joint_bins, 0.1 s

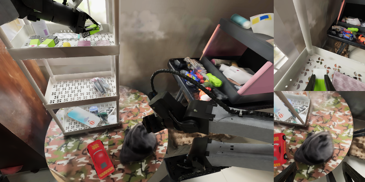R joints 47 50 25 -34 18 28, 185 -186 251, 54 14 -83, 24 -97 -1, 80. L joints -24 107 116 -40 35 19, 430 15 546, 41 -81 -42, -89 -45 1, 15. Camera -89 -7 745, 66 -22 -72, -21 -97 10

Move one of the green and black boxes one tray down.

128 128 128 128 128 128 220 127 118 111 150 128 121 32
